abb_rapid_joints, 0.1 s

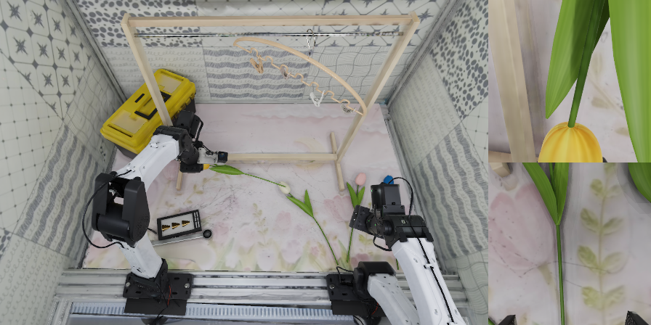R joints 2 43 35 -59 8 20, 172 -326 105, 36 -14 -92, -36 -93 0, 69. L joints -12 102 78 -51 4 79, 375 201 99, 22 -14 -97, -97 4 -22, 31. Camera -99 32 921, 51 2 -86, 1 -100 -1
T_ROB_R: MoveAbsJ [1.8,43.2,35.3,-59.4,8.3,19.7], vmax, fine, tool0;
T_ROB_R: g_MoveTo 68.7;
T_ROB_L: MoveAbsJ [-12.4,101.8,78.3,-51.0,3.8,79.0], vmax, fine, tool0;
T_ROB_L: g_MoveTo 31.2;

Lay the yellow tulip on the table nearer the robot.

T_ROB_R: g_MoveTo 69.2;
T_ROB_L: MoveAbsJ [-10.0,89.8,57.2,-37.2,9.7,94.0], vmax, fine, tool0;
T_ROB_L: g_MoveTo 26.2;
